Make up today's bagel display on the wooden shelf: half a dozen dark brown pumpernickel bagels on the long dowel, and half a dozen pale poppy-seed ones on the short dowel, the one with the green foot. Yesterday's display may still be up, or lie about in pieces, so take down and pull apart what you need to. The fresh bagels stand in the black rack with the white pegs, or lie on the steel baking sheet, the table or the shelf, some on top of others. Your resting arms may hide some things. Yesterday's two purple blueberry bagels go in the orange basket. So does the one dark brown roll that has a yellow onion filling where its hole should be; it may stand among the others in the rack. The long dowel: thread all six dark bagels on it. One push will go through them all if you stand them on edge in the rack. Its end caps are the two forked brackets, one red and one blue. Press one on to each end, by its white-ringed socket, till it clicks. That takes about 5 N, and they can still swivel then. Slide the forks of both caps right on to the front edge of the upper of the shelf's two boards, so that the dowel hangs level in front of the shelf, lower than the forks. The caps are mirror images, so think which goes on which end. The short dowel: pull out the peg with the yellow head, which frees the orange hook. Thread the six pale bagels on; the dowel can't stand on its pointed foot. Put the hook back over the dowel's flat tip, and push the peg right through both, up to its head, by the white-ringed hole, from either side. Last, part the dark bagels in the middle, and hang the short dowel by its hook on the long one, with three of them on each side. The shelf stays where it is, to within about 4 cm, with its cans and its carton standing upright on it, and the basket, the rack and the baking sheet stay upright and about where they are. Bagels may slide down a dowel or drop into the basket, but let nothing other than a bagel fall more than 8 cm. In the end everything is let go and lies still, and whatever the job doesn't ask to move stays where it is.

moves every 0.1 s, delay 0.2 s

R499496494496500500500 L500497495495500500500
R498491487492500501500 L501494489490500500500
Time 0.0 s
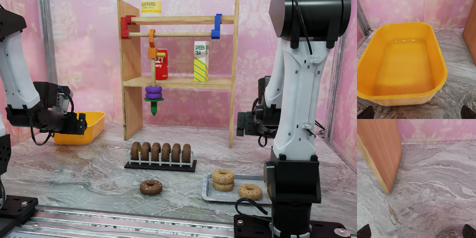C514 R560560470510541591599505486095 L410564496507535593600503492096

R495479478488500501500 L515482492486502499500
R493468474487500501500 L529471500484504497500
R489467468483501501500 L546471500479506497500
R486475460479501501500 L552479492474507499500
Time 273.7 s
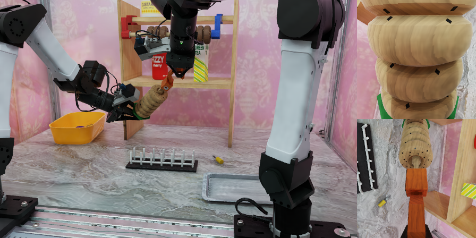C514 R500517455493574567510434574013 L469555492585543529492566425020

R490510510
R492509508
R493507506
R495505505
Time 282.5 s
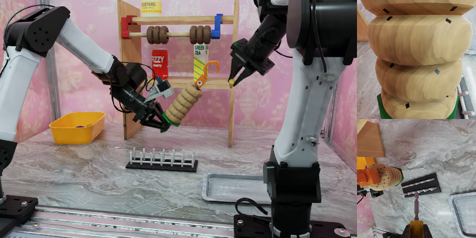C514 R534520445459577549567562459013 L496560469577561482483493402020

R498495488496503505490 L517492448469501516490
R499494491498502504490 L512491460477501512490
R499494493499501503490 L504492476486501507490
R499493493499501503490 L501492487492501503490
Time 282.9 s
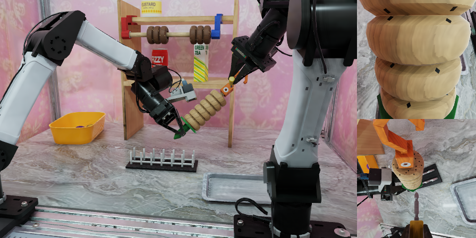C514 R534520442458578546563562454013 L505559453565565460486458410020

R499494494 L500492494496501500490
R499495496 L501492496
R500498498 L501492498500502498490
L502492498500502497490
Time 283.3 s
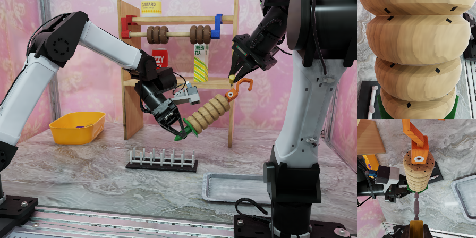C514 R533519441456577546562563453013 L504559450562565457490452413020

L502493499501502497490
L501494499501502497490
L501496500501502498490
L500497500
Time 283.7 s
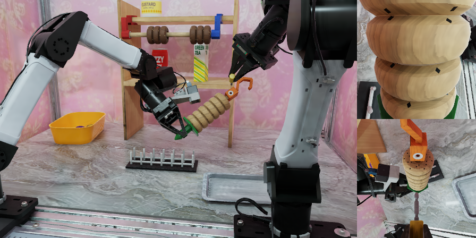C514 R533518440456577546561563453013 L505558450563564456489451414020

hold
hold
hold
R501503508
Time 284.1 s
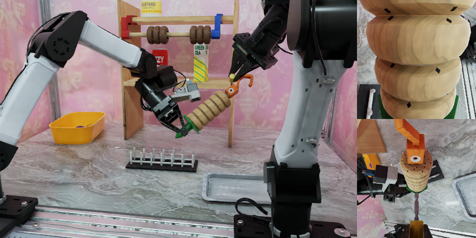C514 R533518440456577546561563453013 L505557450563563455487452413020

R502506515502500500490
R502509517501500500490
R502510517
R501508511
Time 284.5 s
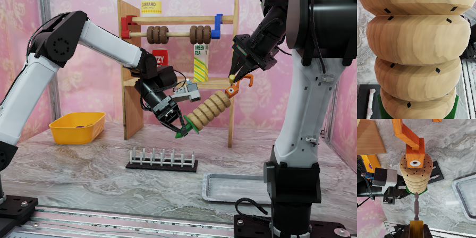C514 R534519443456577546561563452013 L505557450563563455487452413020

R501507506
R500506502
R500506501
R499506501
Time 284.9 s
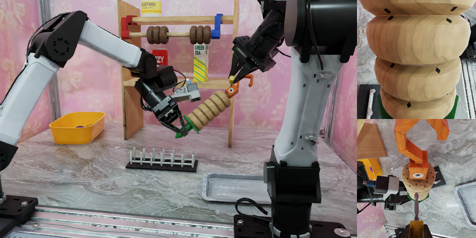C514 R534520446456577547561564453013 L505557450563563455487452413020

R499506500
R499506500
R499504500
hold
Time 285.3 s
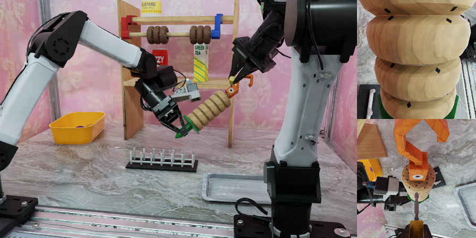C514 R534521446456577547561564453013 L505557450563563455487452413020

hold
hold
hold
hold
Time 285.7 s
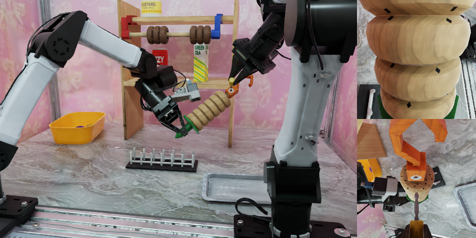C514 R534521446456577547561564453013 L505557450563563455487452413020

R501502504
R501502508
R501504510
R501503510
R501500507
R501498504
R500498502
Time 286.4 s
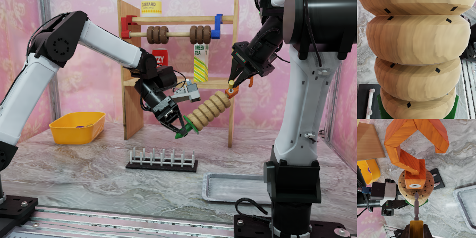C514 R535523449456577546561563452013 L505557450563563455487452413020

R500498501
R500498501
R500498501
R500498501
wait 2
R500498501
R500498501
R500498501
R500498501
R501499502
R502499503
R502500504
R502501505
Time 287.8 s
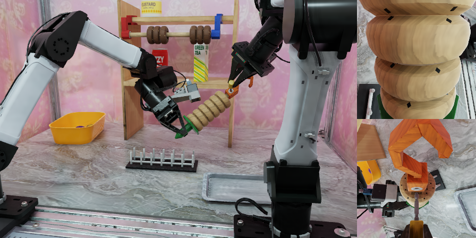C514 R535523449456577546561563453013 L505557450563563455487452413020

R502501506
R502501506
R502502507
R502502508
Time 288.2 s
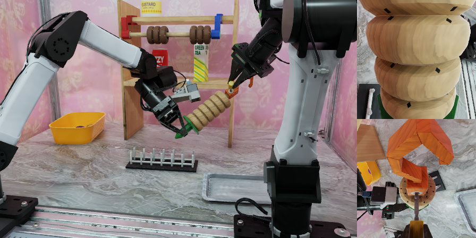C514 R535524451456577546561563452013 L505557450563563455487452413020

R502501506
R502500504
R502499502
R501499502
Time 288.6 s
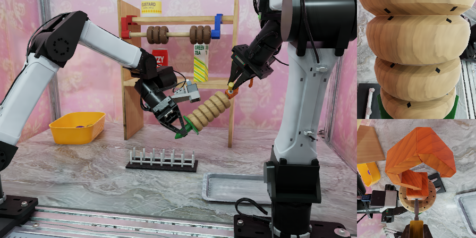C514 R535525452456577546561563452013 L505557450563563455488451414020

R501499502
R501499502
R501499502
R501499502
R501499501
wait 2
R500501502
R500502503
R500503506
R501504508
R501505510
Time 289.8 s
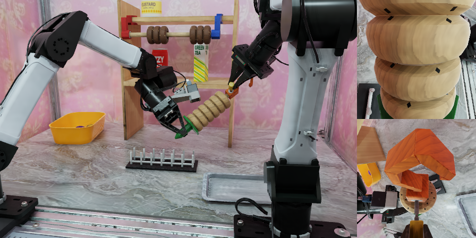C514 R535525453456577546561564453013 L505557450563563455488451414020

R502505510
R502504508
R502503508
R502503508
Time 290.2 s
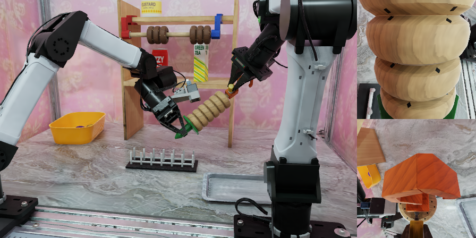C514 R536527455455577546561564453013 L505557450563564455487452413020

R503503509
R503502507
R502500504
R502500503
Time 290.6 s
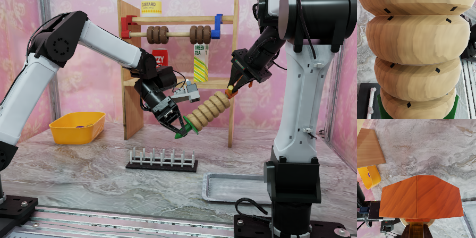C514 R536528457455577546561564453013 L505557450563564456488452413020

R502500503
R502500503
R503500503
R502500503
R502500503
R502500502
R502500502
R502499502
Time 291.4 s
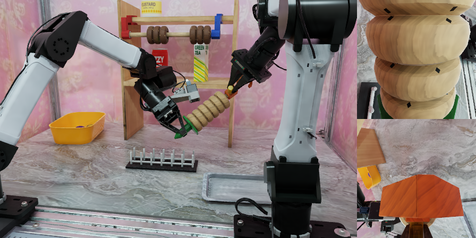C514 R536528458455577546561564453013 L505557450563564456488451413020

R502499502
R502499502
R501499501
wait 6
R501499501500500499518
R501499501500500499518
R501500500500500500514
R498504496
R498505496
R498505496
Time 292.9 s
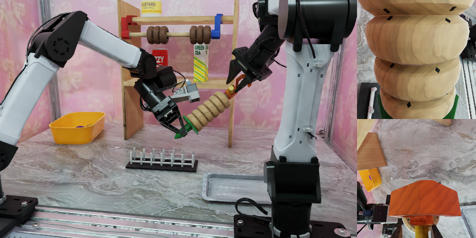C514 R536527459456576548561564454029 L505557450563564456488452413020

R498499484496499501500
R498494473495499501500
R502482470500499500500
R504470470505498498500
R498464485519495494500 L499500504
R491463501531493490500 L499501505
R483468512539491489500 L499501505
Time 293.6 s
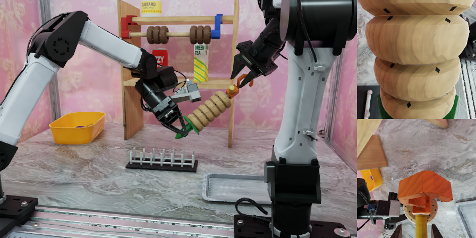C514 R539520454459574554563566458029 L505557449563563454485452413020

R477472518542491488500 L499501504
R474467518545492490500 L500501503
R474459515548494492500 L500501502
R475449504550495495500 L488498502508497502490
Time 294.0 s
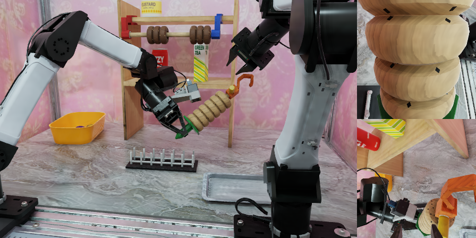C514 R533513458461553576573568490029 L505557449563563454486452414020

R476441496552496497500 L476495502515495502490
R477442484550496500500 L460497504528489505490
R479446475548497502500 L454495511540483505490
R484460474537497503500 L465496526548477503490
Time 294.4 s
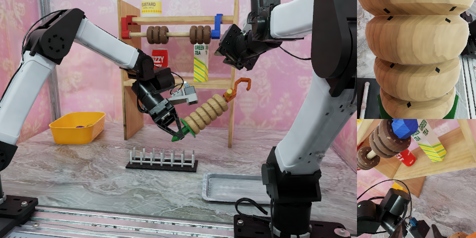C514 R525502457458515589575561525029 L499559446561568460490456411020

R488471476528498503500 L480501540552472502490
R494480485517499502500 L497498551551467498490
R496490490509499501500 L504492555550462494490
R498496495504499500500 L506472556547458485490
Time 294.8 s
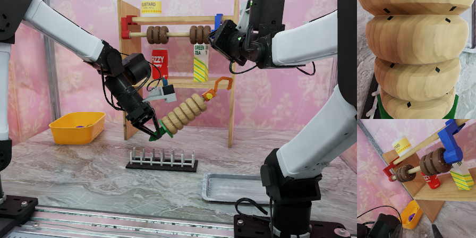C514 R521493451455486588573552545029 L487560448561579502509496400020

R497502496 L505452557546455477490
R497505496 L502434553543452468490
R497507497 L497423548540451462490
R497507497 L489419540535451456490
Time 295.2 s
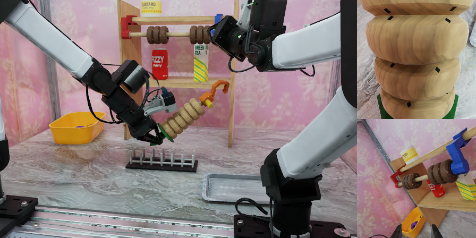C514 R521490450456481588572550547029 L488561456558566548538530412020

R497506498 L481418534530451452490
R497504499 L482426533525453450490
R498503500 L485438533521455449490
R498503500 L497468541516460456490
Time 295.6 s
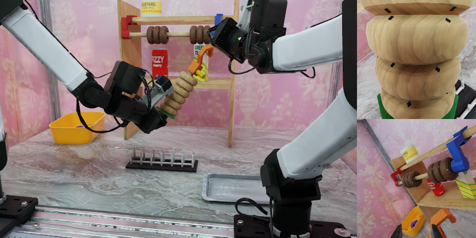C514 R521491449456481588572550547029 L489546462551531580574532440020

R499502500 L507488547512465462490
R499502500 L508490547510473469490
L502488543508479475490
L490480539507482480490
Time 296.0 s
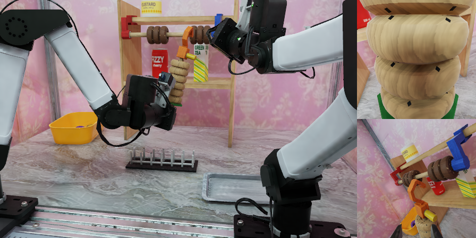C514 R521492449455482588572550547029 L497548473535511593592515464020

L486478538506484483490
L485483525505487488490
L485490514504489491490
L486495506503491493490
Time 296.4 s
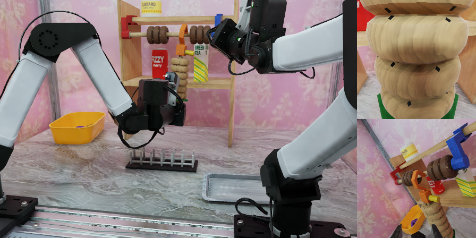C514 R521492449455483588572550547029 L498544484528503596596505472020

L487495504502492494490
L487495504502492494490
L487494504502492494490
L487495503502492494490
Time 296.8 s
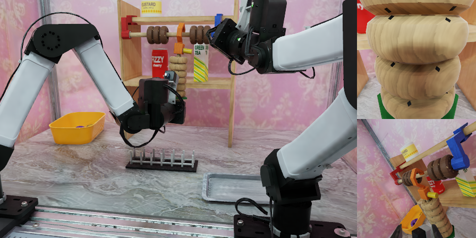C514 R521492449455483588572550547030 L498544485527502596596505473020

L489496503502493495490
L491499502501495497490
L495500501500497499490
L497502501
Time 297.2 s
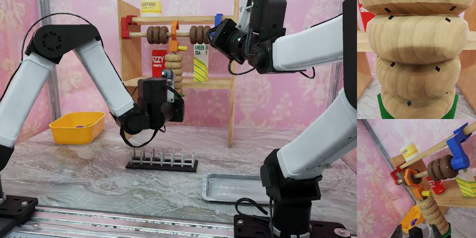C514 R521492449455483588572550547029 L496542486521499598598500479020

L499502500
L500502500
L500502500
L500502500
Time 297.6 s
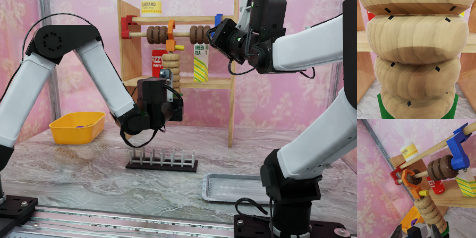C514 R521492449455483588572550547030 L495542486520499598598499480020

L501502500
L501502500
L501502499
L500502499
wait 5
